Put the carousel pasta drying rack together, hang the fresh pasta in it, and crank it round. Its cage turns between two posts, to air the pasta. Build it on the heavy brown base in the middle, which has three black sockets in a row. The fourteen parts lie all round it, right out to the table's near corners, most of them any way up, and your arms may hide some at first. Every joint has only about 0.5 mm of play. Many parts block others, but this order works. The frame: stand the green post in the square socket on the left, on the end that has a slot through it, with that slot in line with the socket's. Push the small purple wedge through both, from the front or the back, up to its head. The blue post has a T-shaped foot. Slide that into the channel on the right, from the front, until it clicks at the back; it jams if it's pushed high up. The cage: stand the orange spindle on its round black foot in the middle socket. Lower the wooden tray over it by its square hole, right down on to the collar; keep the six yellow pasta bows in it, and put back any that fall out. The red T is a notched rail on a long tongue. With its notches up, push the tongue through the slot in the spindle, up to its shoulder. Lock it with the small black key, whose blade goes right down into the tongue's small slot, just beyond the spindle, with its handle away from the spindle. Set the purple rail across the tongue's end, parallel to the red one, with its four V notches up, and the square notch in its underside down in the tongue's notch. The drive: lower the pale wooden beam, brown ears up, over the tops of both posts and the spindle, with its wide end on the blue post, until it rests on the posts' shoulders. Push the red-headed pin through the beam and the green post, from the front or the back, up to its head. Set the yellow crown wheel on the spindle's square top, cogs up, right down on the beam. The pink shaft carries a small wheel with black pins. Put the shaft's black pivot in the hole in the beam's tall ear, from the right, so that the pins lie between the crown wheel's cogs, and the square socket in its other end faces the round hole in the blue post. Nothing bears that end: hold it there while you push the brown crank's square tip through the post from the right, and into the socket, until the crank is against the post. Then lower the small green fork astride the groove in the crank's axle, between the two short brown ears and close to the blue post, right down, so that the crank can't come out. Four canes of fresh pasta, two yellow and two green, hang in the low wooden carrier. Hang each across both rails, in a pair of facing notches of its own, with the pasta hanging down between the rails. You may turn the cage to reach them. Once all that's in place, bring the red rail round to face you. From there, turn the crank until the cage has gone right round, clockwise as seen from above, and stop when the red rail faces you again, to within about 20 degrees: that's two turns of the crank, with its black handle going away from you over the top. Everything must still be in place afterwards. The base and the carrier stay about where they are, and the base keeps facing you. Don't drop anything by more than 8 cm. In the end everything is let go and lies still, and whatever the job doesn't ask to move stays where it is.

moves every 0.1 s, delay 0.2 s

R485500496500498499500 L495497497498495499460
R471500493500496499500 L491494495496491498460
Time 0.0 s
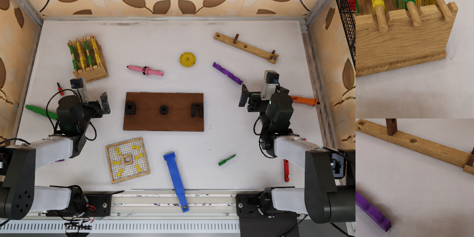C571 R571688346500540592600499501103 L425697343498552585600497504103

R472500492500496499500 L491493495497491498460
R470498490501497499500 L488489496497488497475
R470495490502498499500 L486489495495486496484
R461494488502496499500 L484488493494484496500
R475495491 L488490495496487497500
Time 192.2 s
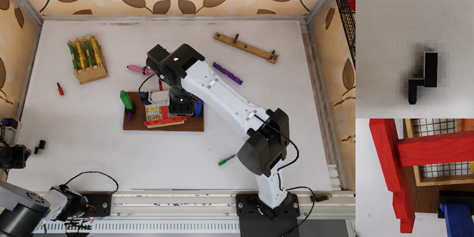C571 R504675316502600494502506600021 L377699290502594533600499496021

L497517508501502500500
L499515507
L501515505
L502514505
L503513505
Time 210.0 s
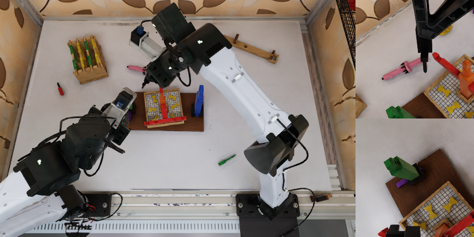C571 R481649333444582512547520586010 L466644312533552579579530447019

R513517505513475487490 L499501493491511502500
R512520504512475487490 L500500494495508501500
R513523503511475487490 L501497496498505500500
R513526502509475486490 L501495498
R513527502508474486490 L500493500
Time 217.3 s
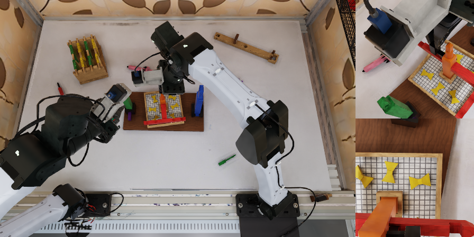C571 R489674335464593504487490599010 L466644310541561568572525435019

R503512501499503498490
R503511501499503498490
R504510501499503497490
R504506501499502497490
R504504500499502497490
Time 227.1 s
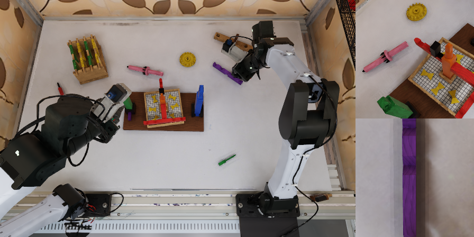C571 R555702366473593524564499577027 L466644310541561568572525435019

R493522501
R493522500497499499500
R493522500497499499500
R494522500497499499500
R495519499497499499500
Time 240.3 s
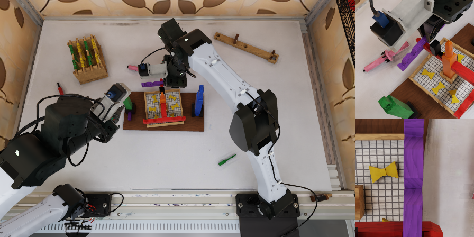C571 R492685344467594502490494599021 L464645312538562569574524437023

R496497506503500502500 L486511531495484498500
R499490506503500502500 L486508532496484497500
R502484506503500502500 L484505535497482496500
R502482505503500502500 L485501534499483496500
R506475504 L485503536498482497500
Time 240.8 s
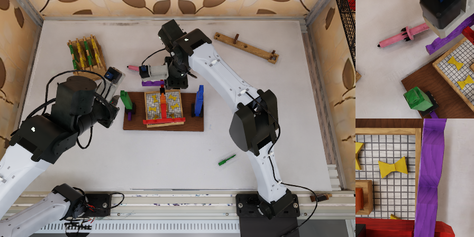C571 R492684344467594502489494599021 L457654324523570568585519451023

R510470501 L483504537498481497500
R510471500 L484502534498483497500
R509475498 L482504535498482497500
R509481496 L482505536497481497500
R507483496 L484503533498483498500
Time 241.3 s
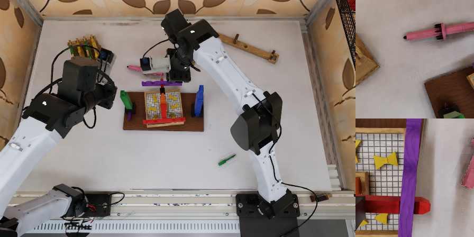C571 R495675346466594504490491599021 L451659336510574566594515468023

R505490498 L482507535497481498500
R503497498 L480509535496480498500
L481507532497482499500
L479510531495481499500
R500502501 L478513530494480499500
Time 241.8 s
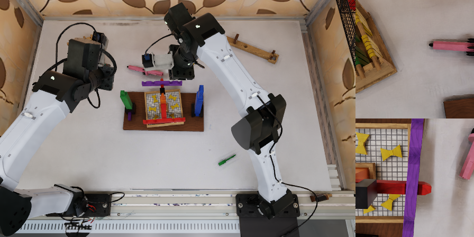C571 R496670345466594504489491599021 L445663350498577564599512489023

R499502501 L480511527494482500500
R499502501 L478514526493481500500
R499502501 L478515522492482500500
R500502501 L479514522493483500500
R500502502 L480514518493484501500
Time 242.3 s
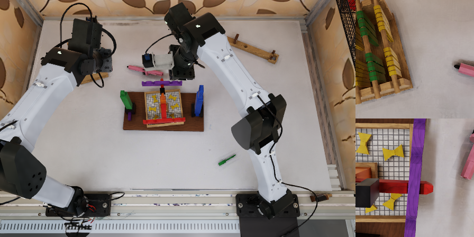C571 R496670345466594504489492599021 L439667362488581558599510508023

R500502501 L483513512493486501500
R499502501 L485511509493488501500
R499503501 L486510506494490501500
R499503501 L487510504494491502500
R499503501 L488509502495493502500
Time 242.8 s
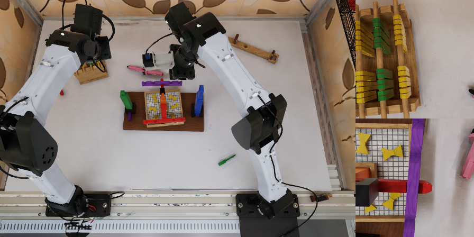C571 R497670345465594504489492599021 L435670370481583552597509521023

R499503500 L489509502495493502500
R499502500 L489509502495493502500
R499502500 L489509504495493502500
R499502500 L489510503495494502500
L490509500495495502500
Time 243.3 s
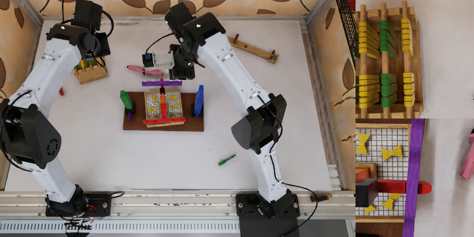C571 R497670345465594504489492599021 L433671373479584549596509526023

L491508498496496503500
L492506497496496503500
L493506498496497503500
L494506498496497502500
L494506498497497502500
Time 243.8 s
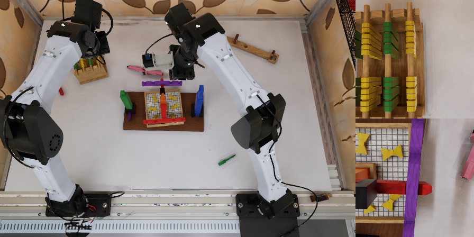C571 R496671345466594504489492599021 L432671373478585548596509528023

L494507497497498502500
L495504497498498502500
L497502498
L499502499
hold
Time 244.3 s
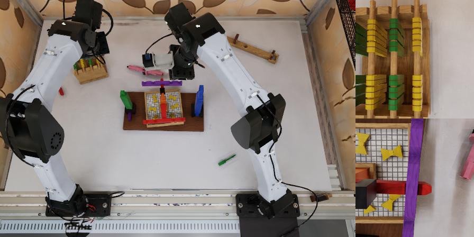C571 R496671345466594504489492599021 L430673373475586545595512530023

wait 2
L499508507
L497517513500501501500
L494528521
L492532526500501501500
L494521523
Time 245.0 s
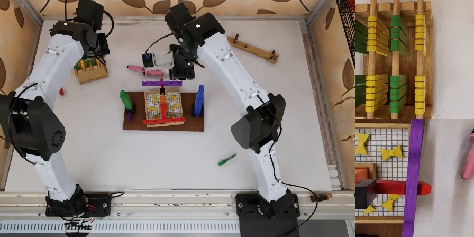C571 R496671345466594504489492599021 L429678374473586543594514531023

L496515522503502501500
L498509521504503500500
L499507519504503500500
L497509517503502500500
L497510514503502500500
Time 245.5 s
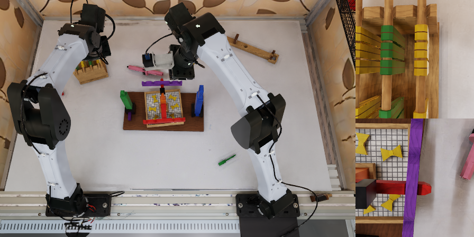C571 R496671345466594504489492599021 L427688380472587541594515531023

L498508513503502500500
L499506512503502500500
L499506510502502500500
L499506510502502499500
L499504509502502499500
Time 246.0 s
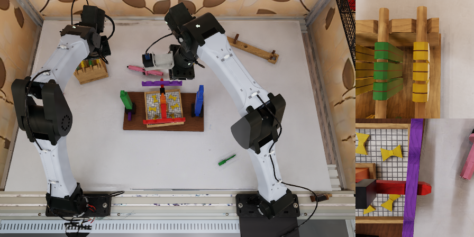C571 R496671345466594504489492599021 L425692383472586542594515532023

L500503509502503499500
L501503509502503499500
L502503508502503499500
L503501507502503499500
L503500507502502499500
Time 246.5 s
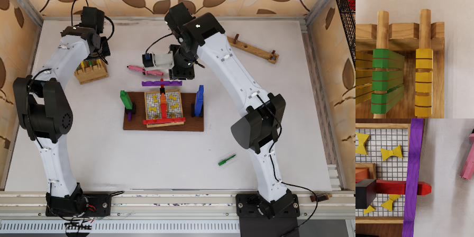C571 R496671345466594504489492599021 L424694384471586542594516532023

L503499506502502499500
L503499505502502499500
L503499505502502499500
L502499504
L502500503
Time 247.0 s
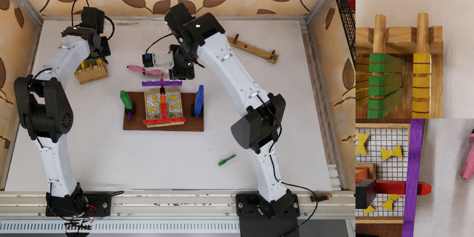C571 R496671345466594504489492599021 L424694385472586543594515531023

hold
hold
hold
hold
hold
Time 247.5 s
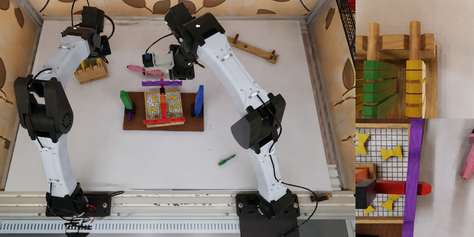C571 R496671345466594504489492599021 L425694386473585544594514530023

L500501499499500500477
L499501499499500500477
L500501499500500500492
L501501499499500500493
L500501499499500500494
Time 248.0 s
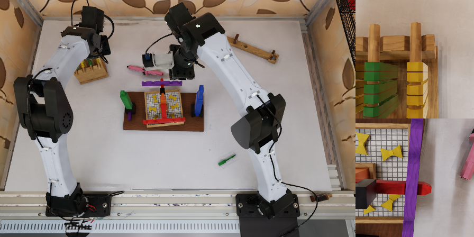C571 R496671345466594504489492599021 L425694386473585544594514530007

L500501499499500500494
hold
hold
hold
hold
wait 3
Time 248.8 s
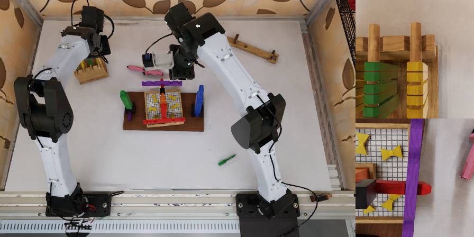C571 R496671345466594504489492599021 L425694386473586544594515530007

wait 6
R502494503502505502500 L500491499
R503488506504509505500 L500481499
R508478508506516508500 L500467499
R512466511509520511500 L500455501
R518457512511524513500 L502450500
R523456511512525514500 L505451497502500500494
R527463507510525513500 L515460489501500498494
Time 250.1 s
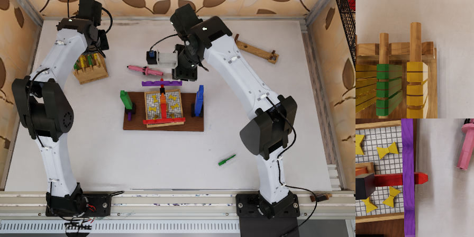C571 R500666345461591512506489599021 L425683387474586544595514530007

R530469504508524511500 L524467484501499496494
R524476505507520509500 L528474484501499496494
R524482502506519508500 L535469484504499494494
R526487499504518507500 L537463485507499493494
R531489496503518507500 L539460483509498492494
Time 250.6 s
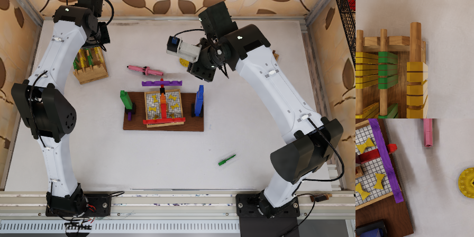C571 R512656344457585529533484593021 L432676383476588541595512529007

R523488500504515506500 L529458487510498493494
R524491497504515505500 L530456486511497493494
R525496494503515505500 L531458485510497492494
R532501489502517504500 L536461482509497492494
R526498494503514504500 L530466485508497493494
